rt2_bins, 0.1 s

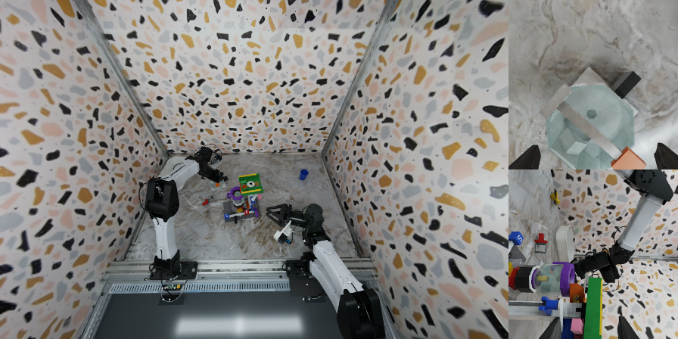R 181 -124 221, 28 96 -3, 1 3 100, 45. L 475 174 90, 34 -17 -93, -46 -89 0, 92. Camera -138 -48 898, 64 -2 -77, -1 -100 1

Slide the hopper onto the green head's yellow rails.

0 128 128 128 128 128 128 129 128 128 128 128 128 128 0
